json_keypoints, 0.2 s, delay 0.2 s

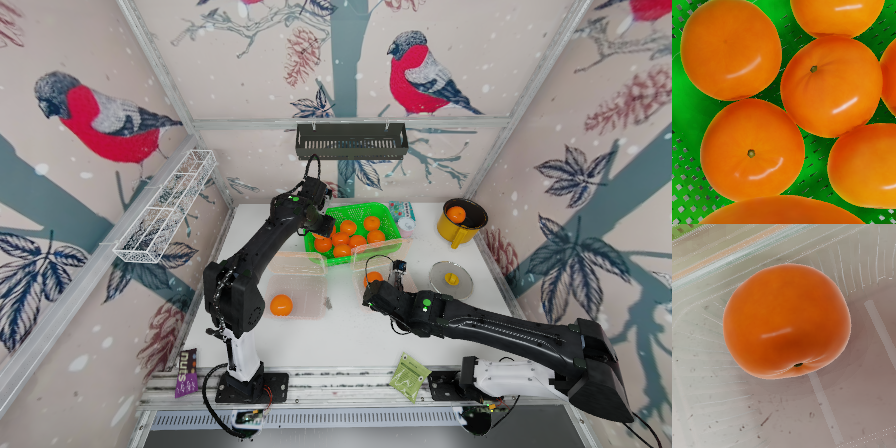R 224 -79 139, 63 10 -77, -15 -96 -25, 91. L 441 109 196, 43 -20 -88, -42 -91 0, 67. Camera -50 58 804, 64 0 -77, -1 -100 -1
{"right": {"points": [147.9, -90.6, 231.2, 232.1, -25.8, 152.6, 215.3, -131.7, 125.2]}, "left": {"points": [390.0, 133.4, 302.2, 423.1, 69.7, 196.6, 459.5, 148.8, 196.2]}}

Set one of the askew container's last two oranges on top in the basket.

{"right": {"points": [158.4, -94.7, 218.6, 245.2, -33.4, 139.7, 227.3, -141.0, 115.5]}, "left": {"points": [399.4, 133.4, 300.4, 438.9, 72.3, 196.8, 470.9, 146.1, 196.7]}}
